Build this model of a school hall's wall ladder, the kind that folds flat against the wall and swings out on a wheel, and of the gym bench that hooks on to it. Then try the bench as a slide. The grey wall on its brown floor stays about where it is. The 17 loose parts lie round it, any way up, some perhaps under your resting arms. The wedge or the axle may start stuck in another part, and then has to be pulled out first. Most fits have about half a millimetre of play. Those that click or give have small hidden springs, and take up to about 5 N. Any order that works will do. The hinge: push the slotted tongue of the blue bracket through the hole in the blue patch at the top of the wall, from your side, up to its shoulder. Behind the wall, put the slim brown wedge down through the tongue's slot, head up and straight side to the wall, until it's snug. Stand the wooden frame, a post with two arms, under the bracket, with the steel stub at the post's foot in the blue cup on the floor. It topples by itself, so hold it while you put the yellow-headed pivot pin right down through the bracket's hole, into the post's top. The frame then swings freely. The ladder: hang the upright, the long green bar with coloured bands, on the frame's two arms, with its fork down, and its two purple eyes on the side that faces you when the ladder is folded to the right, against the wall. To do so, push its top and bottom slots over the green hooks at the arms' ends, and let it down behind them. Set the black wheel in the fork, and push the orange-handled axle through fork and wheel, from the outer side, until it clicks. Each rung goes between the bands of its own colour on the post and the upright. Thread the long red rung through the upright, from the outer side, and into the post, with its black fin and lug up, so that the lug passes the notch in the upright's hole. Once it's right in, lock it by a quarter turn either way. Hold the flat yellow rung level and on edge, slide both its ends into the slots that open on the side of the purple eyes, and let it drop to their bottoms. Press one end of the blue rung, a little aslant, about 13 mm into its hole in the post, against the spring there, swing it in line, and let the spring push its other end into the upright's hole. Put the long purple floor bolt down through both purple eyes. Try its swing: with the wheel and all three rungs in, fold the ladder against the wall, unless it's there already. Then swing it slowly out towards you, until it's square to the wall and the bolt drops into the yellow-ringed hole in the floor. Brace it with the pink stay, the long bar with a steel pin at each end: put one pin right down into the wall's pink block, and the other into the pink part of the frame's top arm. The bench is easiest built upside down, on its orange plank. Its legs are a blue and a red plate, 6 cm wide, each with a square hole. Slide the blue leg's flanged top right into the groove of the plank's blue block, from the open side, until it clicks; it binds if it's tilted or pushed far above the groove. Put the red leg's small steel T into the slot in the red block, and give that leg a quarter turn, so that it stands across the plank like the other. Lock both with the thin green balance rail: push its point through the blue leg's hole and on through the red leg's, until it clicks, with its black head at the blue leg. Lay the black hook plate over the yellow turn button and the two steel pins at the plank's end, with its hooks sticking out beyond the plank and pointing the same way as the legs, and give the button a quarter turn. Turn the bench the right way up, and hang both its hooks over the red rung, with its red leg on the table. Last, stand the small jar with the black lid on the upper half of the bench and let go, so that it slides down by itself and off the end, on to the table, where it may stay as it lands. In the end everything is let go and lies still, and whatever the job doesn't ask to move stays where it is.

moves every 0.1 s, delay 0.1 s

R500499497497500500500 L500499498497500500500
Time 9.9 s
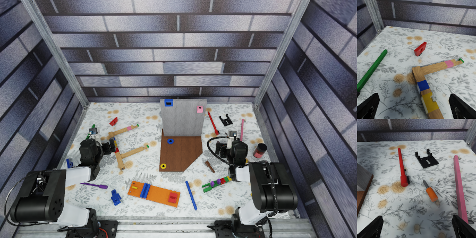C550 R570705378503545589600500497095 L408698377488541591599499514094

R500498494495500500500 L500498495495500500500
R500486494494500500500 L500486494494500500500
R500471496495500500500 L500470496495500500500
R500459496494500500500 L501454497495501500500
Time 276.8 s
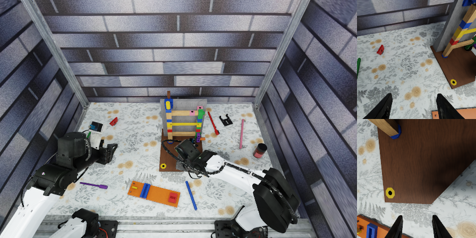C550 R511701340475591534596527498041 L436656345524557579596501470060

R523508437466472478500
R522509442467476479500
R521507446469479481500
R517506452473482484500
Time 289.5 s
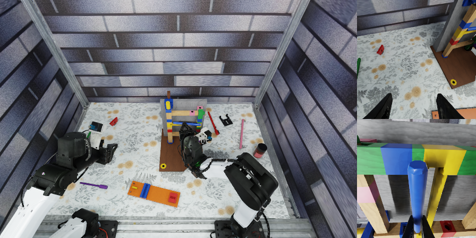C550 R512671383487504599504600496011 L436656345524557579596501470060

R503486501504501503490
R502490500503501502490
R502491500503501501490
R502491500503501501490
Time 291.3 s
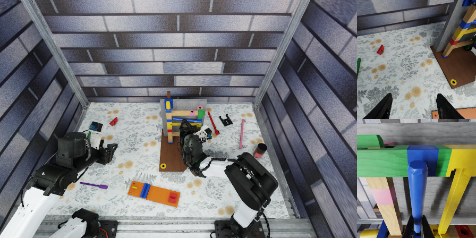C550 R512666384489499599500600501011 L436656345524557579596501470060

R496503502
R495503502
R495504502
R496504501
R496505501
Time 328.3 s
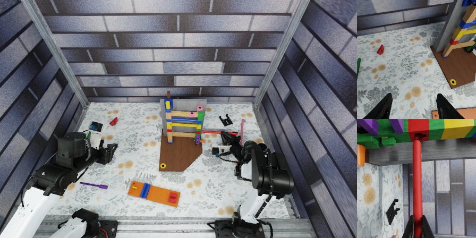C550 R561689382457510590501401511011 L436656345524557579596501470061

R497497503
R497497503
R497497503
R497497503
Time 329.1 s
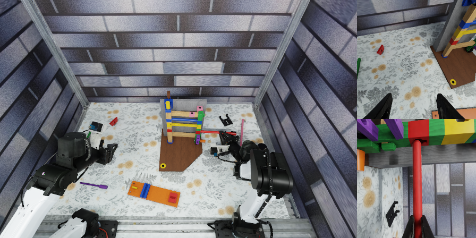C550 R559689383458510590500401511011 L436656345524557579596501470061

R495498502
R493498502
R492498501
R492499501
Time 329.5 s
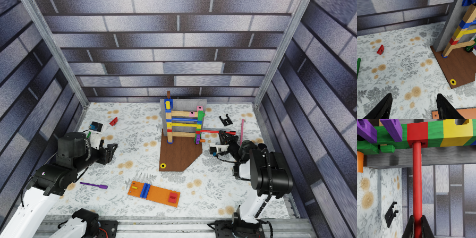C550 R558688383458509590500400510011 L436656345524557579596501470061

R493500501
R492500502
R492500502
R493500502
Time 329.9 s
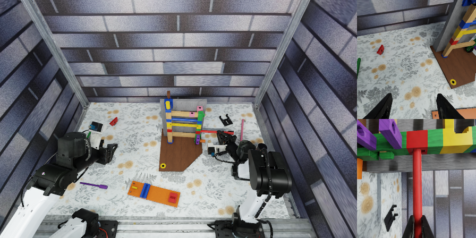C550 R555688383456509590500400510011 L436656345524557579596501470061

R494500502
R493500502
R492500502
R492500502
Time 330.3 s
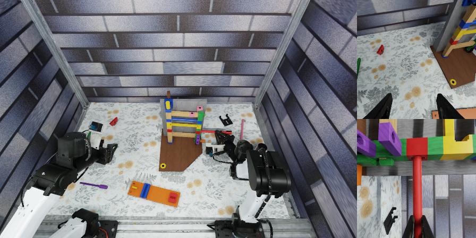C550 R553688383456509589499400510011 L436656345524557579596501470061

R492500502
R493500502
R492500502
R492500502
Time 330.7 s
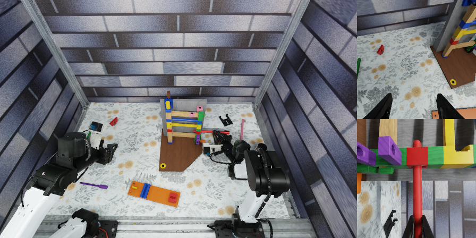C550 R550688383456509589499400509011 L436656345524557579596501470061

R493500503
R493500503
R493500503
R492500503
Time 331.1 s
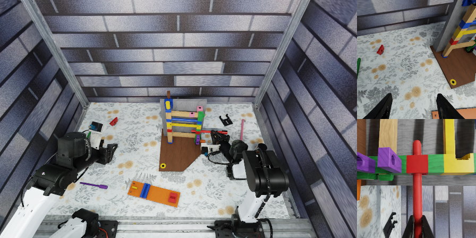C550 R548688383456509589499400509011 L436656345524557579596501470061

R492500503
R492500503
R493500504
R492500504
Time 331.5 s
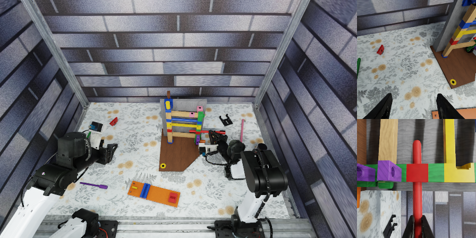C550 R545688383456509589499400509011 L436656345524557579596501470061

R492500504
R491500504499500503490
R491500504
R490500505
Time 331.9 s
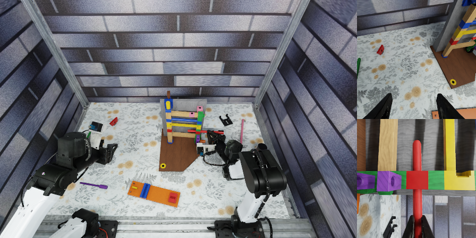C550 R543688383457509590499400509011 L436656345524557579596501470061

R490500505
R490500505
R489500505
R490500505
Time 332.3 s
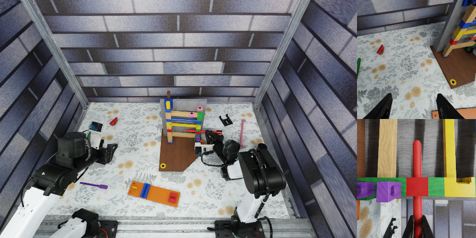C550 R541688383457509590499400510011 L436656345524557579596501470061

R489500505
R489500505
R491500505
R491500505
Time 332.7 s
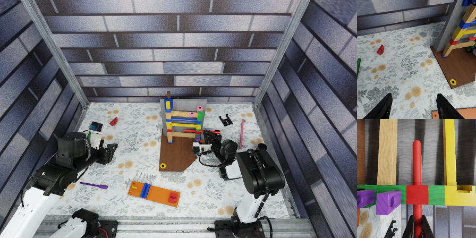C550 R538688384457509590499400510011 L436656345524557579596501470061

R492500505
R491500504
R491500504
R493500504
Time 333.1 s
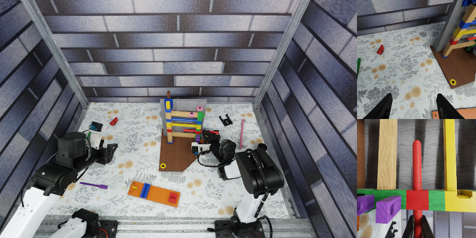C550 R537688384458509590499400510011 L436656345524557579596501470061

R494500505
R495500505
R495500505
R495500504
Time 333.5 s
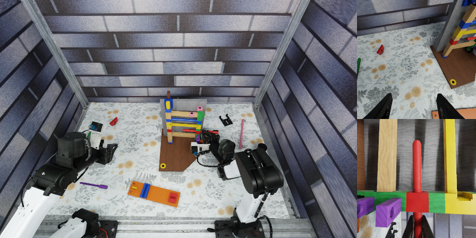C550 R537688384458509590499400510011 L436656345524557579596501470061

R495500504
R496500503
R497500502
R497500502
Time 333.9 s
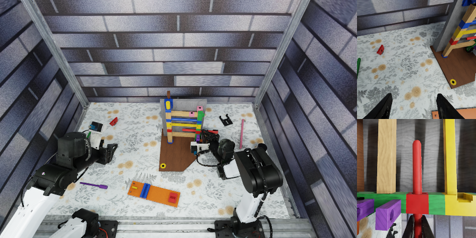C550 R536688385458509590500401510011 L436656345524557579596501470061

R497500501
R497500500
R498499499
hold
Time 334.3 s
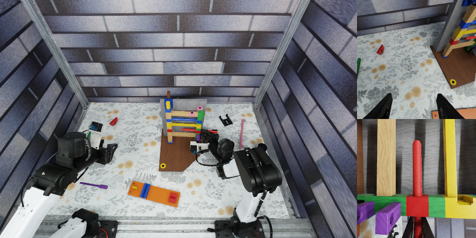C550 R536688385457509590501401511011 L436656345524557579596501470061

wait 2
R500499500501500500514
R500500500501500500511
R500500500500500500509
R500503499
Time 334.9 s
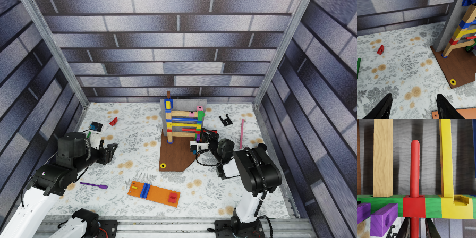C550 R536687385457507590501400509022 L436656345524557579596501470061

R500504499
R500504499
R500504499
R500504499
R501504499
R501504500
R501504500
R501504500
R501504500
R501504500
R501504500
R501504499
R501504499
R501504499
R501504499
R501504499
R501504499
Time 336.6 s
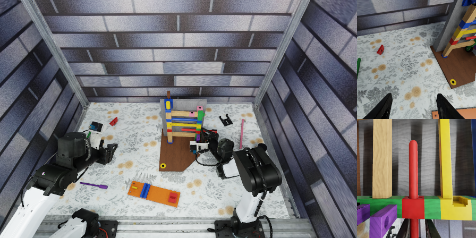C550 R535688385457508590501400509022 L436656345524557579596501470061

R501503499
hold
hold
hold
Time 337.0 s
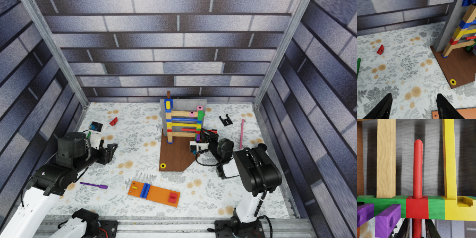C550 R535688385457509590501401511022 L436656345524557579596501470061

hold
R504498493
R506498486
R510502475498499501500
R513506468495499502500
R516510466486499510500
R519512466477499518500
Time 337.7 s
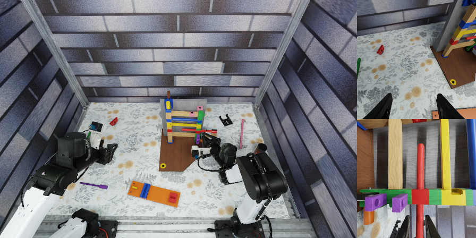C550 R539689376456512589503401515022 L436656345524557579596501470061

R519511472468500528500
R517515475461500536500
R512519479455501541500
R508520482451501544500
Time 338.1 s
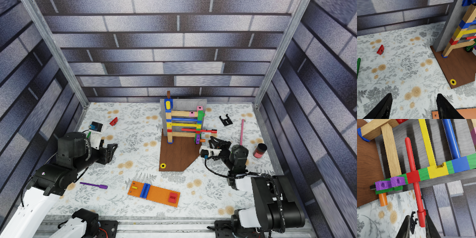C550 R547687370455522586532414539022 L436656345524557579596501470061

R503514486450503545500
R501509487450504545500
R498508486448506545500
R498507485447507544500
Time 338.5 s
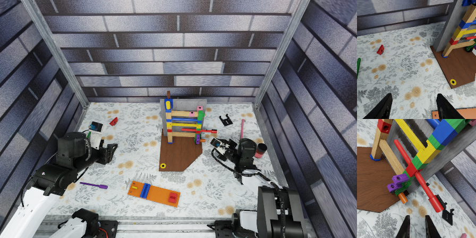C550 R550688369447536577563457564022 L436656345524557579596501470061

R497505485447509543500
R497504486446510543500
R496505487444512541500
R496504487443513540500
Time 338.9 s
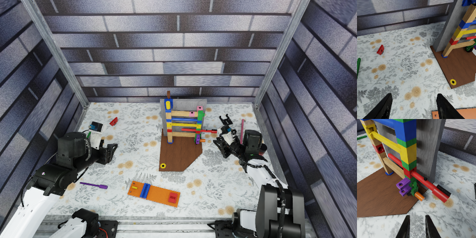C550 R551685368439546564577515562022 L436656345524557579596501470061

R495501488443515538500
R496499488443516537500
R496498490442518535500
R496496492441519533500
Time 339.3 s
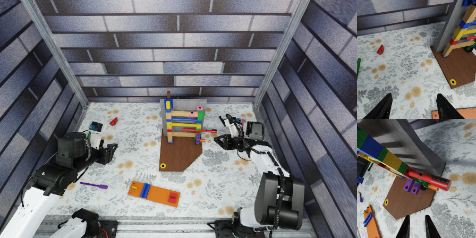C550 R551683369432554550571564529022 L436656345524557579596501470061

R496495494441520531500
R496494495441521529500
R497495495440522527500
R497495496439523524500
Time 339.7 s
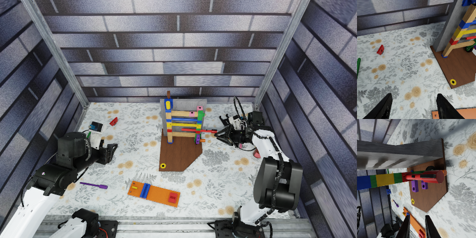C550 R551680371426558535552582476022 L436656345524557579596501470061

R497495499438524521500
R497496500437524519500
R497498501439524515500
R497501501441523512500
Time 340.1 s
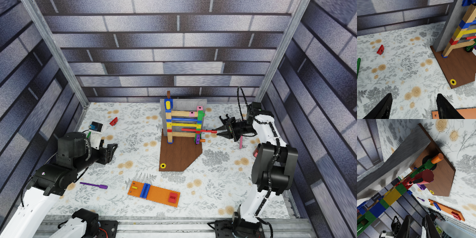C550 R552678376423560522528562427022 L436656345524557579596501470061

R497504501446522507500
R497506502450520504500
R497510502457517501500
R498513503462516499500
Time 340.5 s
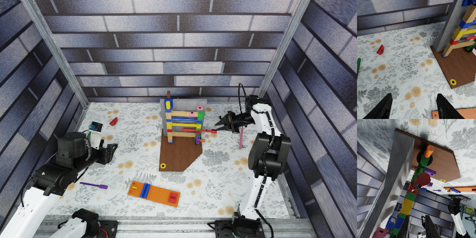C550 R552677382423563512508528404022 L436656345524557579596501470061

R499517502470512498500
R499518503476510497500
R500517499482506498500
R500515495487504499500
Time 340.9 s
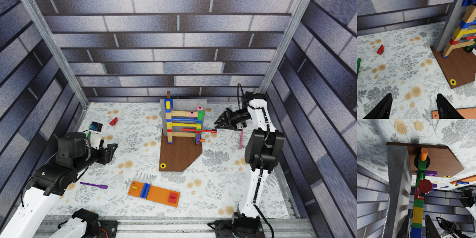C550 R551679385426567508497509400022 L436656345524557579596501470061

R500514493489502500500
R499513493491501500500
R499513493492500501500
R499513493492499501500
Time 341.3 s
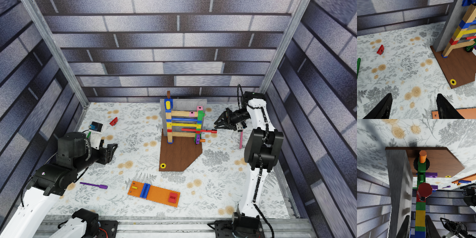C550 R551680385427568507495506400022 L436656345524557579596501470061

R499513493493499501500
R499513493493499501500
R499512493493499501500
R499512493493499501500
R499512493493499501500
R499512493493499501500
R499512493493499501500
R499511493493499501500
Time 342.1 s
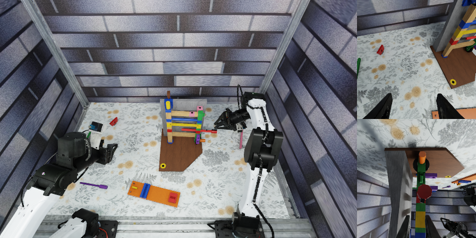C550 R551682385426567506495503400022 L436656345524557579596501470061

R499507494495499500500
R499503495
R499500496
R499500497
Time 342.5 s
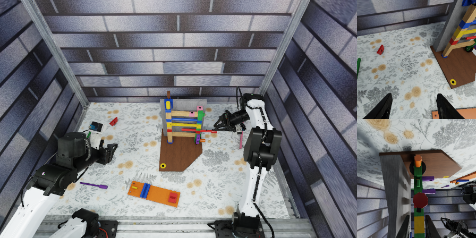C550 R551683384426568503496499400022 L436656345524557579596501470061

R500500497
R500500497
R500500497
R500500497
R500500497
R500500497
R500500497
R500500497
R500500497
R500500497
R500500498
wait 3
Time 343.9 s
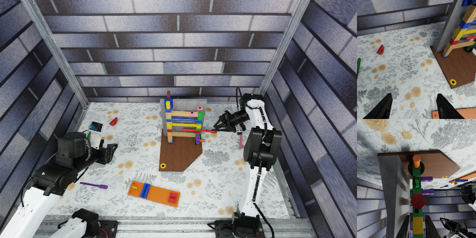C550 R551684384426568502496499400022 L436656345524557579596501470061

hold
R500499500500500500516
R500499500500500500516
R500499500500500500509
hold
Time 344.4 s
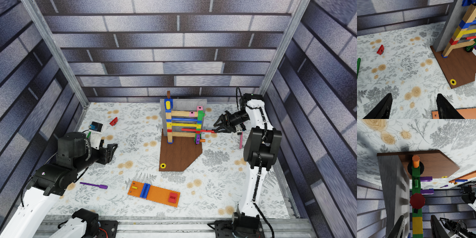C550 R551684384426568502496498400037 L436656345524557579596501470061

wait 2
R501504499497500500500
R502508497494499500500
R502511499494499500500
R502511502497500500500
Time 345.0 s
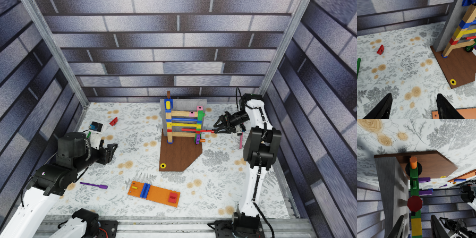C550 R551686383426567498497494400037 L436656345524557579596501470061

R502509504
R502507505
R502507505
R502508504
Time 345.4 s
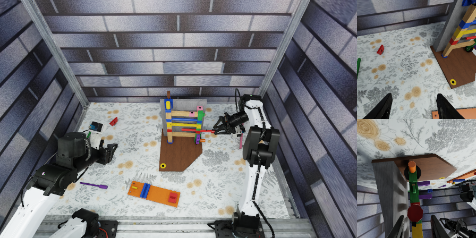C550 R551687383426567497497493400037 L436656345524557579596501470061

R502509503
R502509502500500500500
R502508501
R502506502
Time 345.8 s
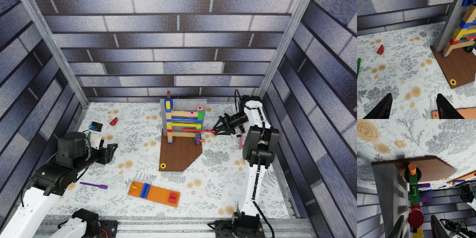C550 R551689383426567497497492400037 L436656345524557579596501470061

R502506502
R502506502
R502506502
R502505502
R502505502
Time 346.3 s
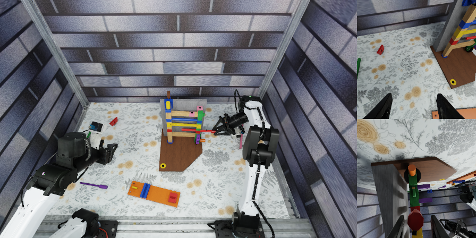C550 R551689383426567497497492400037 L436656345524557579596501470061

R502504502
R502504502
R502504502
R502504502
R502504502
R501504502
R501503502
R500502501
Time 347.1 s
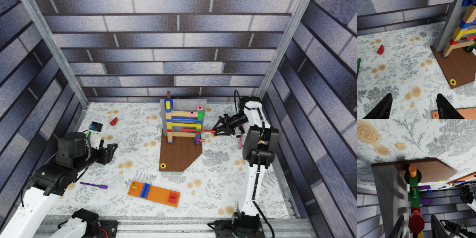C550 R551690383426567497497493400037 L436656345524557579596501470061

hold
R500501501499501500463
R501501501499501500463
R501501500499501500483
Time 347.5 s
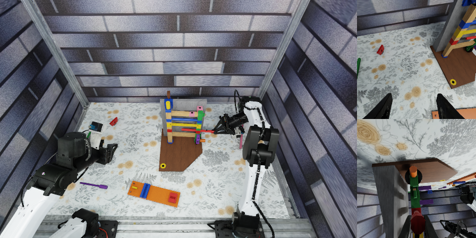C550 R551690383426567497497493400018 L436656345524557579596501470061

R500501500499501500483
R500501500499500500483
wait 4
R499499500504501499490
R497498500509502498490
R495497501510501497490
R500500500500500500490
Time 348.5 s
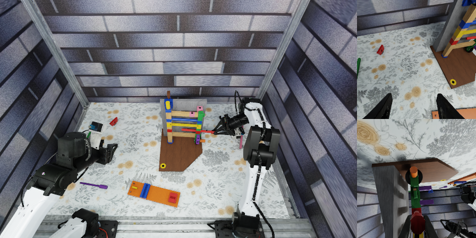C550 R551690382426567500495495400018 L436656345524557579596501470061

R500500500500500500490
hold
R499500496
R499500496
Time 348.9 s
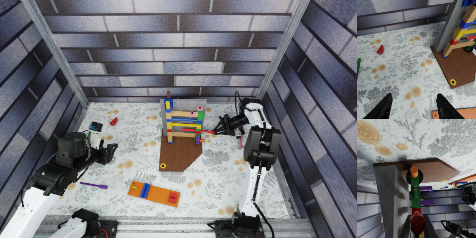C550 R551690383426567500495495400018 L436656345524557579596501470061

R499500497
R499499497
R499499497
R498494497501500498490
R497489497502500496490
R497489498504500496490
R497489498505500496490
R496491498507500497490
R495491499508500497490
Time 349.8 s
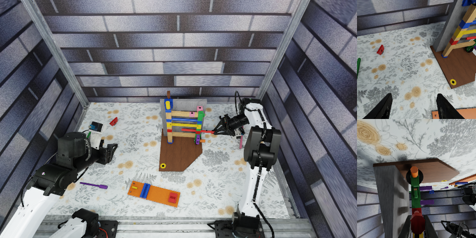C550 R551690382426568501495496400018 L436656345524557579596501470061

R494492500508500497490
R493492502509499497490
R492493502509499497490
R491493502509499497490
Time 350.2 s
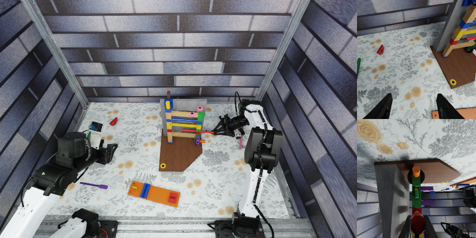C550 R551690382427568505494501400018 L436656345524557579596501470061

R490494502509499497490
R490495502509499497490
R489495501507499497490
R489496501505499497490
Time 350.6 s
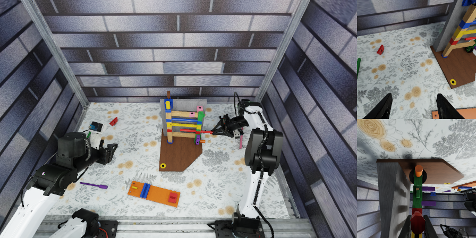C550 R549690382427568508494506400018 L436656345524557579596501470061

R489496501504499497490
R490497500503499497490
R491496499503499497490
R493496498502499497490
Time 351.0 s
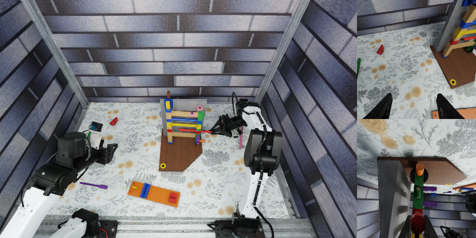C550 R547690383428568509494507400018 L436656345524557579596501470061

R494496498502499498490
R495496498502499498490
R495496498502499498490
R495496498502499497490
R495496498502499497490
R496496498502499497490
R495496498503499498490
R495496498503499498490
R495496498503499498490
